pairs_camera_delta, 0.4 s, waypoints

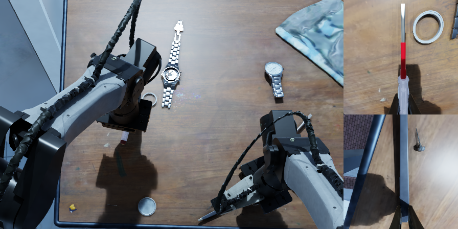R 168 169 857, -16 43 89, -42 -84 33, 12. L -96 23 883, -4 35 94, 98 20 -4, 13. Camera 868, 4 -38 -93

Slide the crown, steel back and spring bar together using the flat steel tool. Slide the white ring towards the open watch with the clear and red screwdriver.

R: position x=-2 y=-6 z=+1 rotation rx=+2.8 ry=+5.5 rz=-2.0 grip=-3 | L: position x=-55 y=+10 z=-6 rotation rx=+1.4 ry=+0.2 rz=-0.4 grip=-3
